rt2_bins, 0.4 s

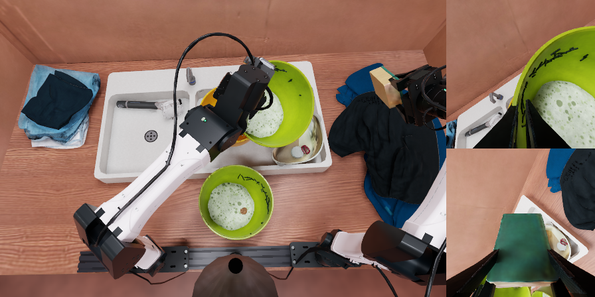R 340 -360 369, 71 18 -68, -55 -45 -70, 55. L 393 -24 354, 85 -19 -49, -41 -82 -40, 7. Camera 3 19 887, 38 2 -93, -3 -100 -4

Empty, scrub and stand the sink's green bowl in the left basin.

0 119 167 133 139 136 129 215 124 142 124 117 140 140 255
